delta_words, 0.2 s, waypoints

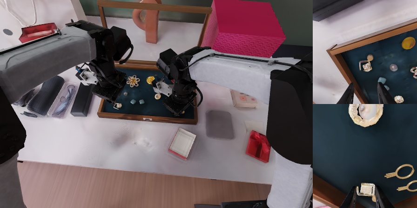R 89 533 288, 1 100 -1, 69 0 72, 31. L -131 484 310, 0 100 0, 39 0 92, 38. Camera 553, 2 86 51, 100 -3 0

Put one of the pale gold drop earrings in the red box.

R tipaway 0 close 9 L right 1 down 32 near 1 tipaway 0 open 1
